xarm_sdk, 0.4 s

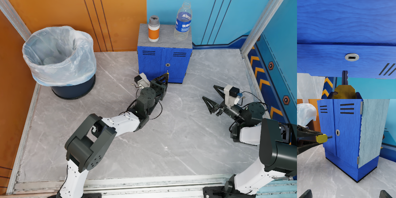R 392 -269 150, 75 67 0, 67 -75 -1, 75. L 476 -83 159, 85 -53 -5, 4 -4 100, 23. Camera 2 18 860, 47 -3 -88, -5 -100 0
right.set_servo_cartesian([391.9, -269.0, 149.5, -77.4, -89.5, -60.9])
right.set_gripper_position(687)
left.set_servo_cartesian([476.4, -83.2, 158.7, 92.9, -0.6, 58.1])
left.set_gripper_position(210)

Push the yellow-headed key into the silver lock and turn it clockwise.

right.set_servo_cartesian([391.9, -268.9, 149.4, -84.2, -89.4, -54.1])
right.set_gripper_position(697)
left.set_servo_cartesian([477.2, -83.5, 167.2, 90.8, -0.1, 58.2])
left.set_gripper_position(0)
